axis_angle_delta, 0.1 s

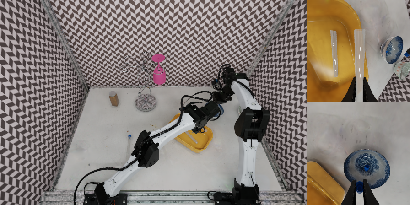R 496 -292 111, 14 17 -98, 19 -97 -14, 14. L 350 -162 119, 44 -22 -87, 57 -68 46, 13. Camera -111 68 878, 63 1 -78, 0 -100 -1

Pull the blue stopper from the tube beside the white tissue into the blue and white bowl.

right position: 0.0 -0.9 -1.2; rotation: -0.69 0.73 -0.03 2.1; gripper: 0.0
left position: 0.3 0.4 -1.9; rotation: 0.86 0.33 0.38 2.7; gripper: 0.0
